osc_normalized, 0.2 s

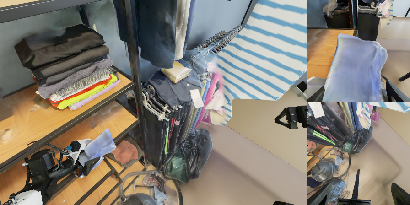R 269 -438 315, 46 3 -89, 3 -100 -2, 94. L 255 327 92, 68 -62 -39, -67 -74 2, 82. Camera -4 51 727, 66 -1 -75, -2 -100 0

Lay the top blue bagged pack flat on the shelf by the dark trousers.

[0.000, 0.000, 0.000, 0.000, 0.000, 0.000, -1.00, 0.127, -0.115, 0.015, -0.006, -0.006, 0.009, 0.12]
